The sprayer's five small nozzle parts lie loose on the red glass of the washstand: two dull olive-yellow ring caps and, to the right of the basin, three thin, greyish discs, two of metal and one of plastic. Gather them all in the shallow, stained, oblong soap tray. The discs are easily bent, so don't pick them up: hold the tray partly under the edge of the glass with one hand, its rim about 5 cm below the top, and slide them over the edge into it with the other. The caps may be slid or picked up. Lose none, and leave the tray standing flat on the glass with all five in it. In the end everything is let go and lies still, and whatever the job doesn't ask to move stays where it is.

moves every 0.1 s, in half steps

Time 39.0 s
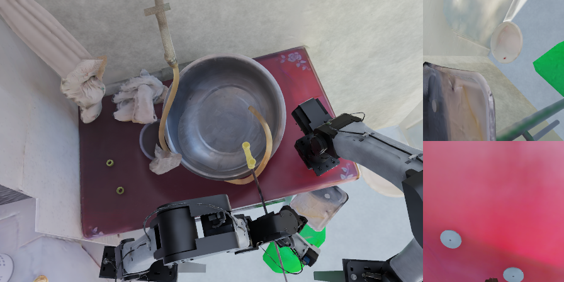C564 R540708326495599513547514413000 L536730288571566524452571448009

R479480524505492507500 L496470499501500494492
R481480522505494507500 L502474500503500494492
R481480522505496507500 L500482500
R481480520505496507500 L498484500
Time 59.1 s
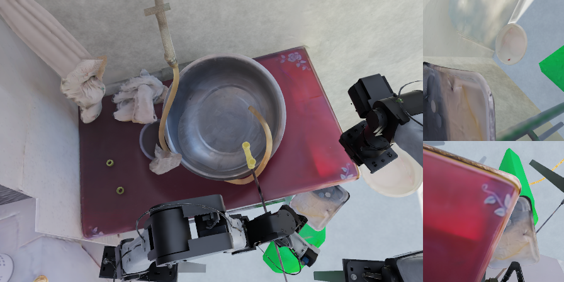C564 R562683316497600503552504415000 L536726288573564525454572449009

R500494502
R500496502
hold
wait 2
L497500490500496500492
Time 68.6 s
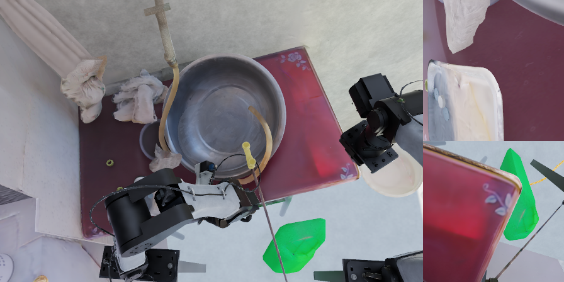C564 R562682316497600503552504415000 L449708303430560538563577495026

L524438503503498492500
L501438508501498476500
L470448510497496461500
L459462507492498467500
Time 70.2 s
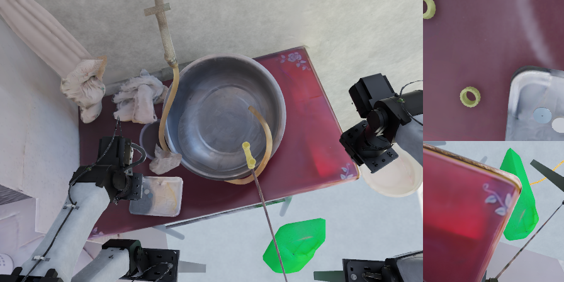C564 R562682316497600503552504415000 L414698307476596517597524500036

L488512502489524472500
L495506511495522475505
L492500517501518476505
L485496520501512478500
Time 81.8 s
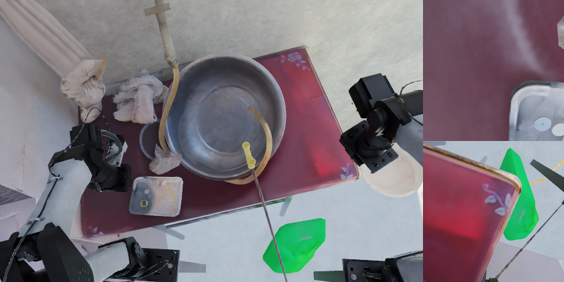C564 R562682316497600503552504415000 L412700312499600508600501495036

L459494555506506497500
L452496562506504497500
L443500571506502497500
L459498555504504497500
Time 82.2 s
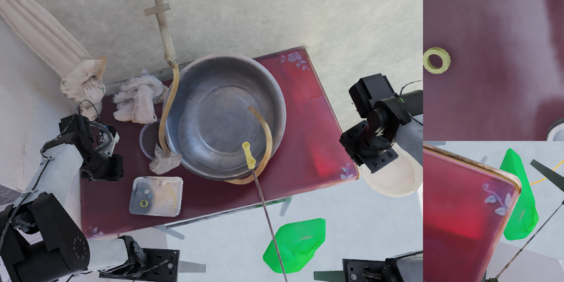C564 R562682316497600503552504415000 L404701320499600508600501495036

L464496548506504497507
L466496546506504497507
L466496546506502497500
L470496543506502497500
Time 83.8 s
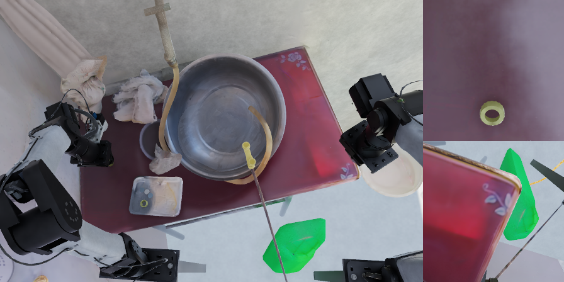C564 R562682316497600503552504415000 L394703331500599510600501495042

L497498508
hold
hold
hold
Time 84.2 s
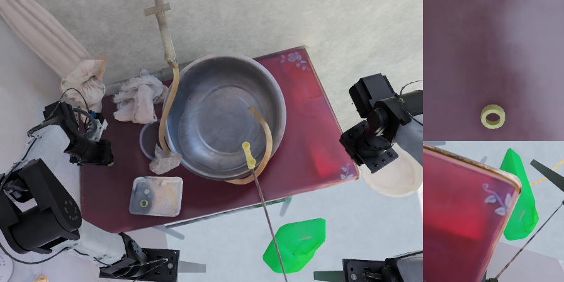C564 R562682316497600503552504415000 L394703331501599511600500494042

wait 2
L498516502
L498532504
L500540498
L506542487492500497500
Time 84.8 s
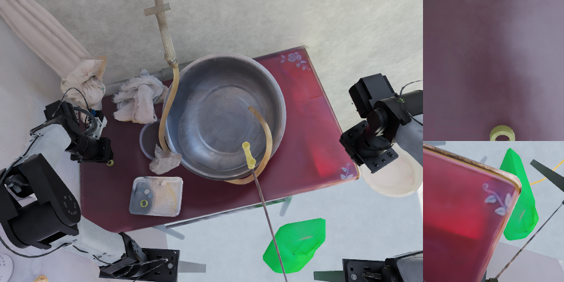C564 R562682316497600503552504415000 L393705335499599515600501494042

L511540479490500497500
L511538477492500497500
L511534477492500497500
L511532475492500497500
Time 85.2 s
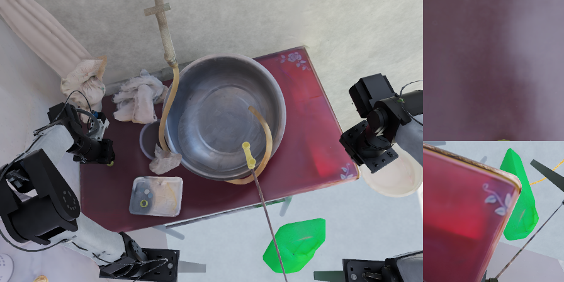C564 R562682316497600503552504415000 L393709335500599514600501494042

L511528475492500497495
L511522475492500497495
L511518477492500497500
L511518477492500497500
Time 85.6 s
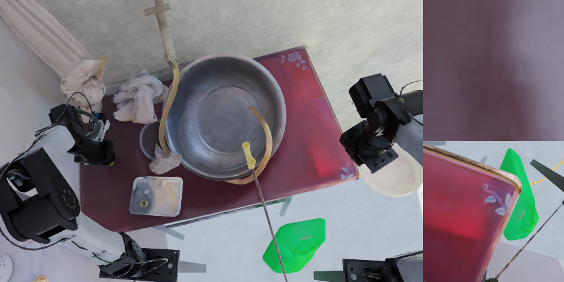C564 R562682316497600503552504415000 L393710335500599514600501494039

L511518477492500497500
L511516477492500497500
L508512483494500497488
L505508489496500499488
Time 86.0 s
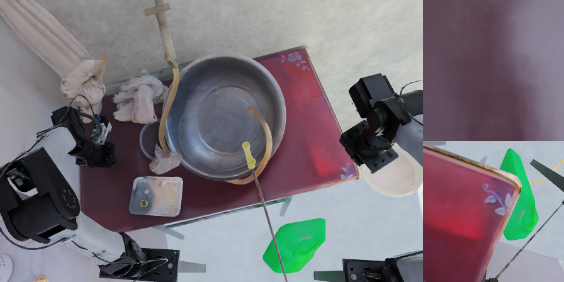C564 R562682316497600503552504415000 L394711333501599512600500494030

L503504492498500500494
L503504494
L503504494
L503504494
L503504494498500500484
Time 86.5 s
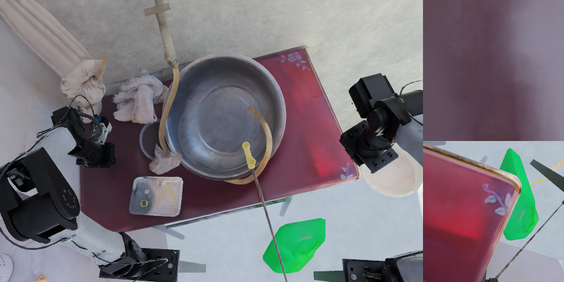C564 R562682316497600503552504415000 L394711333501599512600500494023

L503504494498500500484
L503504494498500500492
L503504494498500500493
L503504494498500500493
L503502494
L503498494
L501482494
L501464492
L527432477
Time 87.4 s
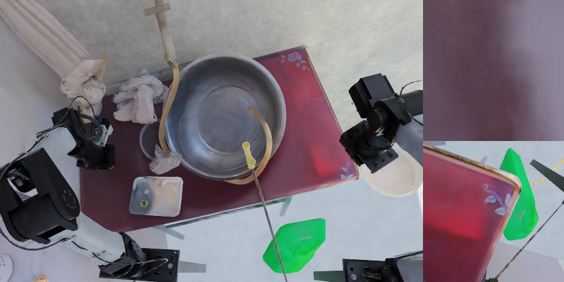C564 R562682316497600503552504415000 L395711331502600509600498494019

L548400474507500505490
L556404473513500508490
L561434467513498508504
L560468453505496505500
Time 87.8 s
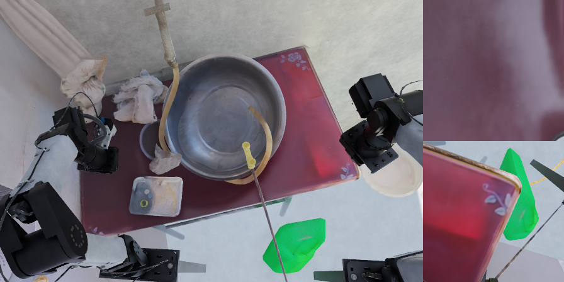C564 R562682316497600503552504415000 L405699323502599510600498492019

L543480461502494502490
L544480467505494505490
L551480466505494505504
L564482456505496505500
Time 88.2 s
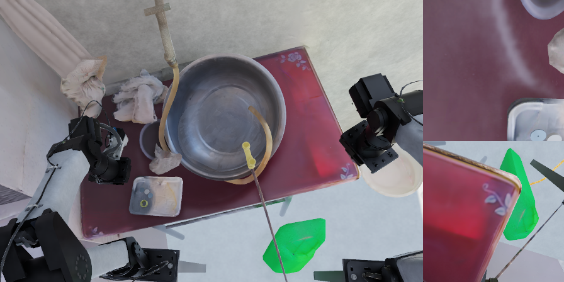C564 R562682316497600503552504415000 L414698315503600509600498492019

L542482473505494505490
L543488475505492505490
L552494474505492505504
L560494469505492505500
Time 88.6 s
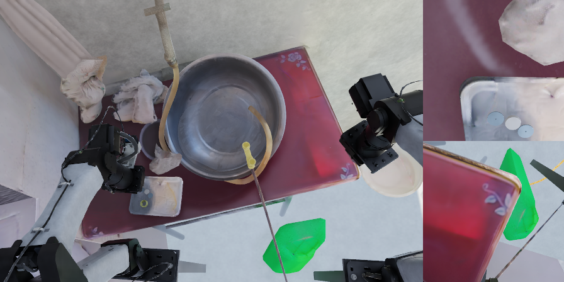C564 R562682316497600503552504415000 L424699309503600509599498490019

L541490481506490503490
L532492488506488503490
L530494490505490505490
L532496490505492505504
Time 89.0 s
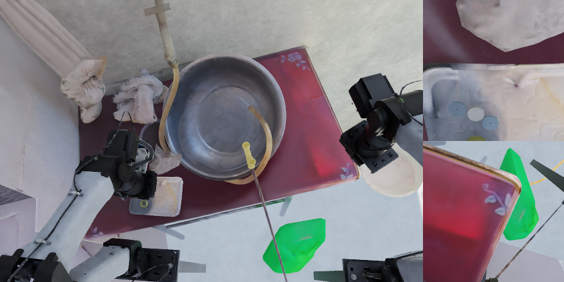C564 R562682316497600503552504415000 L431699306502600509600499491018

L525494495505492505500
L518492498506492503490
L514492500508492503490
L512492500508494503504
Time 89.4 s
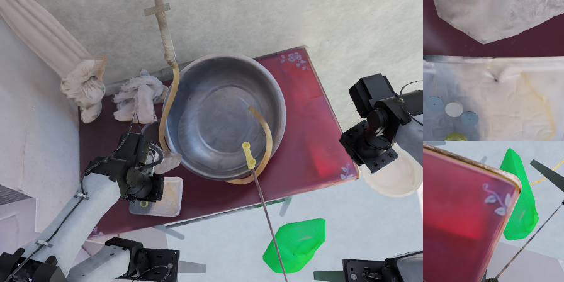C564 R562682316497600503552504415000 L435700304502600508600499492018

L514492502508494503500
L514490504508496503490
L512490503508496503490
L507490505508496503504
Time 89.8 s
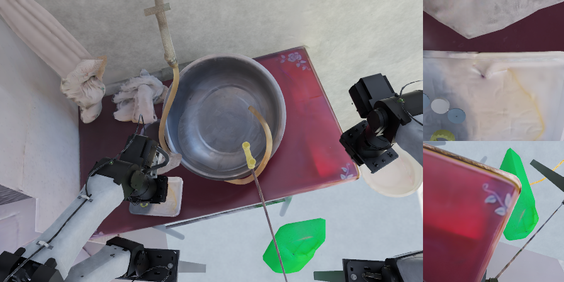C564 R562682316497600503552504415000 L437700303501600508600499493018

L501490508508496503500
L499490508508496503490
L499490508508498503490
L499490508508498503504
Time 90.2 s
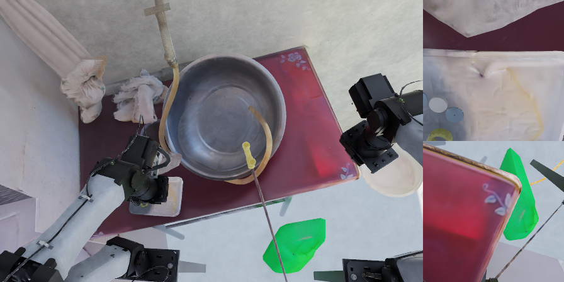C564 R562682316497600503552504415000 L438700303501600508600499494018

L499490510508498503500
L499490508508498503490
L499492508
L499494506504500501504
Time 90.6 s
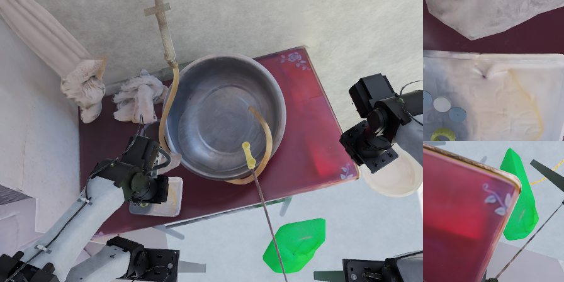C564 R562682316497600503552504415000 L437700303500599511600501495018

L499496504
L501498504502500498490
L501498504
L500498502500500500504
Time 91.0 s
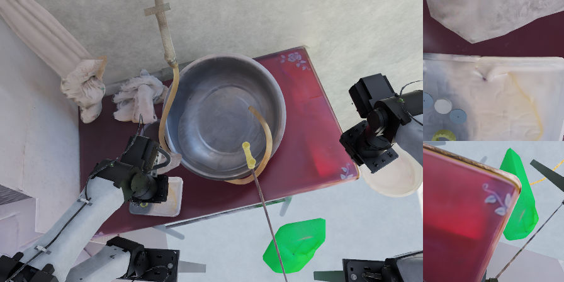C564 R562682316497600503552504415000 L437699304500599512600501495018

hold
L500498500500500500490
L500518502
L499538504500500500504
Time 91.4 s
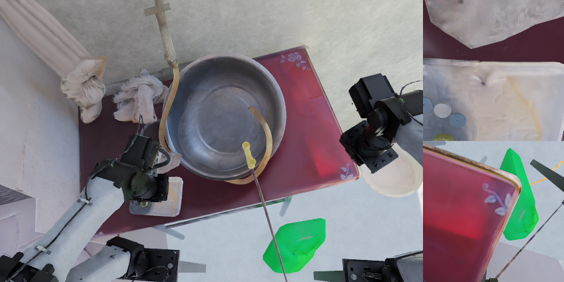C564 R562682316497600503552504415000 L438700306501599515600500495018

L496548498
L494552483490502503490
L496534483492502503490
L496522485492502501504
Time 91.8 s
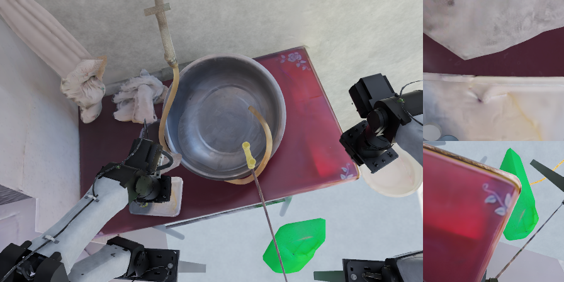C564 R562682316497600503552504415000 L438705306500599514600500495018

L497514490494502501514
L497512490494502501512
L497512490494502501507
L497512490
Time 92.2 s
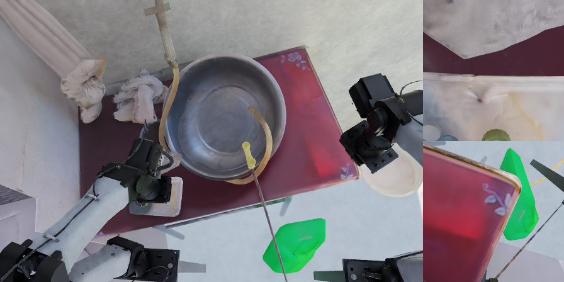C564 R562682316497600503552504415000 L438706305500599513600501495030

L497510490
L499506494
R500500500500500500518 L500478498
R500500500500500500518 L500452500
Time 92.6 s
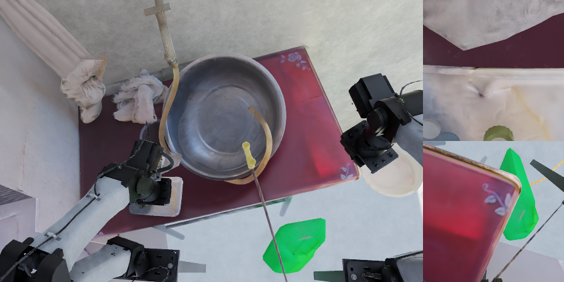C564 R562682316497600503552504415011 L437706302499600508600502494030

R500500500500500500531 L497422506504500499513
R500500500500500500519 L497400522513500496513
R500500500500500500509 L495398524515498494506
L496422520513500496500
